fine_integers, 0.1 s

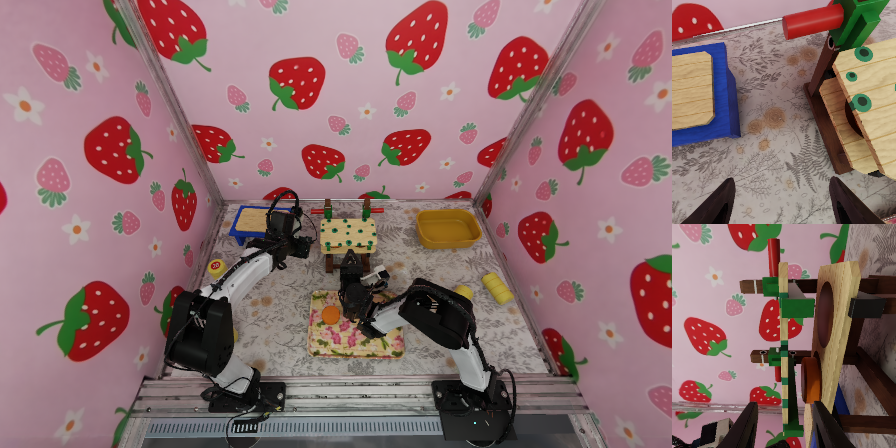R 365 16 150, 100 0 4, 4 1 -100, 42. L 418 188 160, 66 -18 -73, -27 -96 -1, 71. Camera -116 63 893, 64 0 -77, -1 -100 0
36535,1609,14977,-11727,11869,-12169,4191,41777,18787,15963,28153,-3956,11043,7061

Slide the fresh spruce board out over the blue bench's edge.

36735,1901,14962,-11881,11754,-12189,4192,45408,20338,15824,28385,-3890,10677,7046
